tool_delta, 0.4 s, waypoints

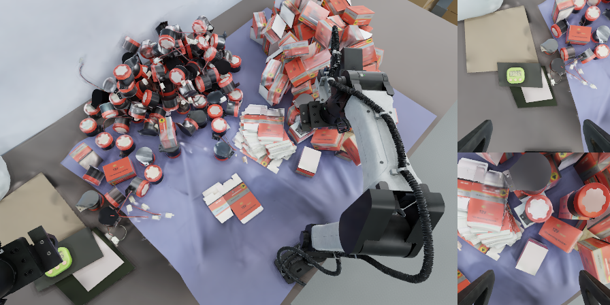R 247 618 388, 4 95 29, 100 -6 7, 88. L -355 501 41, -26 89 38, 85 2 53, 94. Camera 800, 0 90 43, 100 0 0

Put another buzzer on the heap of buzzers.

R556499506513499464500 L500500500
